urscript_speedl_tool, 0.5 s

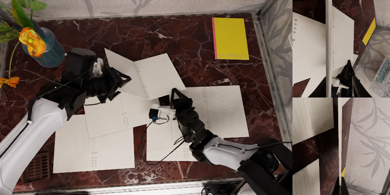R 118 686 220, -21 34 92, -9 -94 33, 2. L -61 602 223, 64 69 35, 51 -72 47, 39. Camera 758, 2 96 28, 100 -2 0

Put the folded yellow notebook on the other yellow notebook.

speedl(in_tool([-0.002, 0.001, 0.001, 0.00, 0.00, 0.00]), a=5) # right
rq_move(255) # right
speedl(in_tool([-0.027, 0.182, 0.087, -0.23, 0.31, 0.02]), a=5) # left
rq_move(62) # left
